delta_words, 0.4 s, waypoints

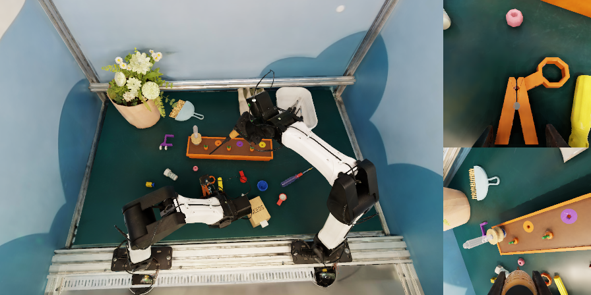R 67 738 491, -44 79 43, 73 59 -34, 26. L -44 916 301, -27 73 63, 92 0 39, 46. Camera 935, 1 87 49, 100 -1 0

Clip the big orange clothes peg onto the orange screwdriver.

R right 1 tipaway 0 close 26 L left 4 down 4 away 2 tipaway 0 open 1
